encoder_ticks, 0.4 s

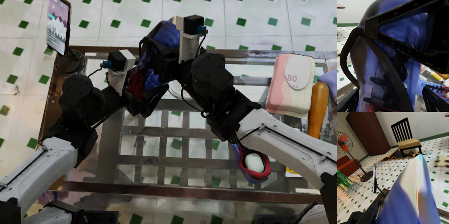R joints 43 94 58 29 6 25, 385 59 276, 79 60 -10, 52 -75 -41, 46. L joints -16 75 30 33 34 -4, 333 81 208, 61 -77 -18, -75 -64 18, 94. Camera 0 0 869, 35 6 -94, 2 -100 -5
2542,3113,2710,2383,2118,2327,46,1861,2901,2386,2426,2439,2003,94

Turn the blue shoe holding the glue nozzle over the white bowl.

2540,3106,2712,2392,2108,2318,1,1940,2770,2336,2314,2517,2029,94
